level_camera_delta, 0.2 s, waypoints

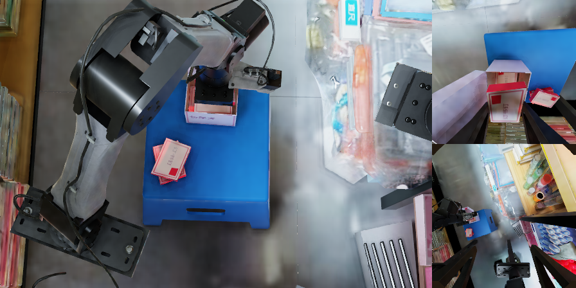R 263 676 209, 16 89 43, 94 0 -35, 92. L 5 1069 363, 0 100 4, -6 4 -100, 51. Camera 1459, 1 97 23, 100 -1 0

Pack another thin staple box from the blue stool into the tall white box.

R500500500 L498501498500501501487
